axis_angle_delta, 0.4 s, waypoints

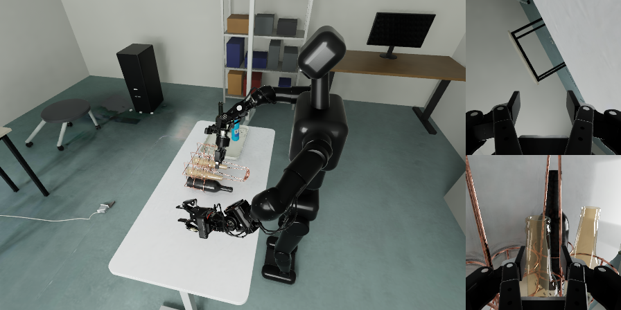R 441 32 121, 4 56 -82, 0 82 57, 45. L 504 382 136, 95 -9 -30, -23 47 -86, 57. Camera 101 954 1020, 21 -74 -64, -96 -27 0

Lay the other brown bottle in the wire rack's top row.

right position: -0.1 -1.8 2.3; rotation: 0.39 0.00 -0.92 2.2; gripper: 5.7
left position: 0.0 0.0 0.0; rotation: 0.20 0.98 -0.03 0.1; gripper: 5.7
